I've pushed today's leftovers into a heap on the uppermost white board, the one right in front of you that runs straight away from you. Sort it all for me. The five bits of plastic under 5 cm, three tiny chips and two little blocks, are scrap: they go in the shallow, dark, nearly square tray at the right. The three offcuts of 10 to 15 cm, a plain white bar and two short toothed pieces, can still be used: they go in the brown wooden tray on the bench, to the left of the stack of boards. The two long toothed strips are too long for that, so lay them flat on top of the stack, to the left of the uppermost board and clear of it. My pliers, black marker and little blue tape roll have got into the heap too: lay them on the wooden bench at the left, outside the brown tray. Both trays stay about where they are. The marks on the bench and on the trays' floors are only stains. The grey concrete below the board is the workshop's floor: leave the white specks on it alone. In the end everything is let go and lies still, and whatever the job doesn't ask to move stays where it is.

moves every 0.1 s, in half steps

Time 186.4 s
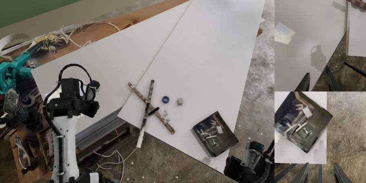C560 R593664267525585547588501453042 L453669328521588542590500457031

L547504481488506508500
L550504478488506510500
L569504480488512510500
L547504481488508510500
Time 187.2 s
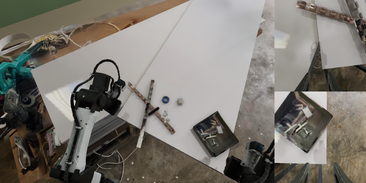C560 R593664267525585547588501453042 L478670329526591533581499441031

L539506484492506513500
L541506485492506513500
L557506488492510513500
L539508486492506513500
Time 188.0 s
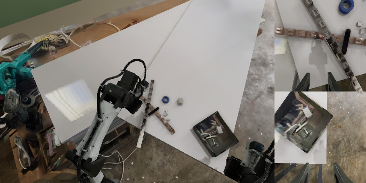C560 R593664267525585547588501453042 L500672330528592527571499430031

L551512496500508513500
L556514499500508513500
L559516494498508513500
L533512492498504513500
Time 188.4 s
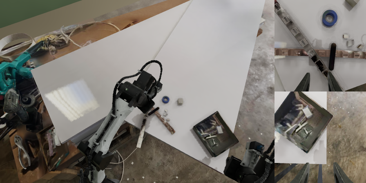C560 R593664267525585547588501453042 L514675331530592525565500424031

L527514492498502513500
L520512491498502513500
L523512495500502513500
L520512496501502510500
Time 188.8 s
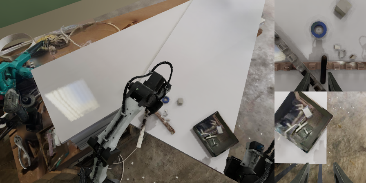C560 R593664267525585547588501453042 L523677332531592524562500421031

L508510500503498510500
L501504504504496507500
L500498508508496506500
L499496509508496506500
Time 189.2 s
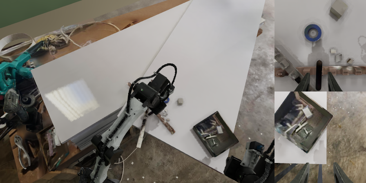C560 R593664267525585547588501453042 L526678331530592523561500421031

L486488502506498505500
L475482495504498505500
L473482494504498505500
L471484494504498505500
L471484494504498505500
L471484494504498505500
L471484494504498505500
L471484494504498505500
L471484494504498505500
L475484493504498505500
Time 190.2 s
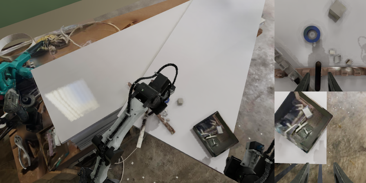C560 R593664267525585547588501453042 L527678331531592524561500421031

L478486490
L481490493
L484496495
L484498495
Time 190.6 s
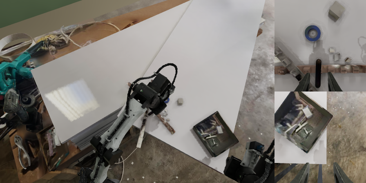C560 R593664267525585547588501453042 L526676330531592525561501421031

L484498495
L484498495
L484498495
L486498496
L486498496
L486498496
L486498496
L486498496
L486498496
L476510491497500509500
L469520487494500514500
L471540488490502520500
L479548494488504521500
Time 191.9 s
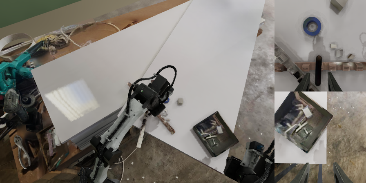C560 R593664267525585547588501453042 L524679329526594522561501421031

L485546498490506520500
L492554502489506518500
L498560507491504518500
L503562510490504516500
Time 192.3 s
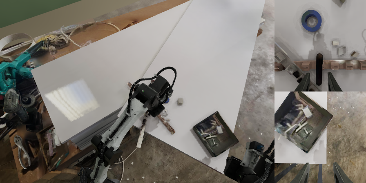C560 R593664267525585547588501453042 L522682328523595520560502420031

L503562510492504513500
L506556513493504513500
L506542513498504507500
L509522514503502503500
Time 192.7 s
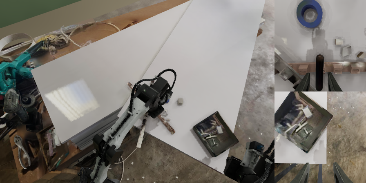C560 R593664267525585547588501453042 L522686328519597517560502420031

L511520513502502499500
L514512512501500496500
L512512513
L511510509
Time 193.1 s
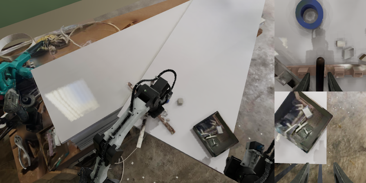C560 R593664267525585547588501453042 L522687329519597517560502420031

L511510509
L511510507
L511510507
L511510507
L511510507
L509510508
L509510508
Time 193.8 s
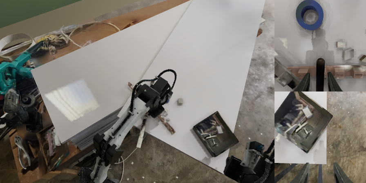C560 R593664267525585547588501453042 L522687329520597517560502420031

L508510506
L508510506
L508510504
L508508504
L508508504
L508508504
L508508504
L508508504
L508508504
L508508504
L508508504
L508508504
